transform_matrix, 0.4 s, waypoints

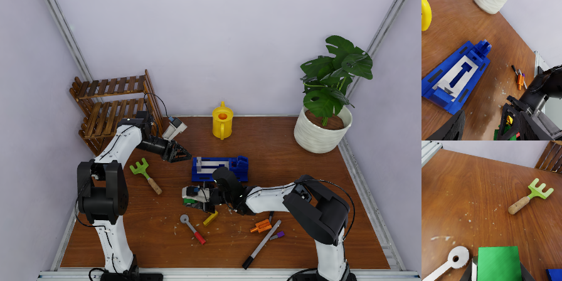R 258 132 77, 8 89 -46, 98 2 20, 37. L 388 142 183, 2 -87 -49, -73 -35 59, 61. Camera -108 43 882, 63 1 -78, 0 -100 -1
right matrix: -0.185 0.980 0.079 0.258 0.464 0.017 0.886 0.132 0.866 0.201 -0.457 0.077; gripper: 0.037
left matrix: 0.683 -0.731 0.016 0.388 -0.351 -0.346 -0.870 0.142 0.641 0.589 -0.492 0.183; gripper: 0.061

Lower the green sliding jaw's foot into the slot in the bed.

right matrix: -0.193 0.874 0.445 0.322 0.312 -0.376 0.873 0.109 0.930 0.307 -0.200 0.135; gripper: 0.000
left matrix: 0.769 -0.638 -0.049 0.386 -0.312 -0.307 -0.899 0.127 0.558 0.706 -0.435 0.195
